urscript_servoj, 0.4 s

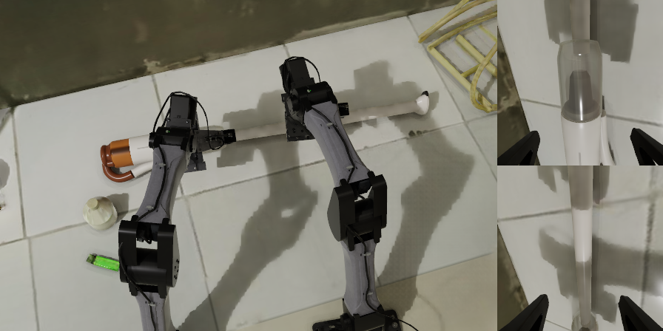R joints 8 124 119 -64 7 99, 501 -170 141, 36 -7 -93, -93 3 -36, 70. L joints -15 116 101 -46 0 76, 490 95 124, 46 -11 -88, -89 -1 -46, 91. Camera -104 52 1204, 43 -7 -90, -16 -99 0
servoj([0.1327, 2.1580, 2.0785, -1.1172, 0.1257, 1.7194]) # right
rq_move(60) # right
servoj([-0.2570, 2.0266, 1.7629, -0.8021, -0.0021, 1.3265]) # left
rq_move(3) # left

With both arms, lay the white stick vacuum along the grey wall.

servoj([0.1269, 2.0638, 2.0051, -1.1757, 0.1284, 1.6705]) # right
rq_move(61) # right
servoj([-0.2635, 1.9280, 1.7298, -0.8115, -0.0088, 1.2942]) # left
rq_move(0) # left
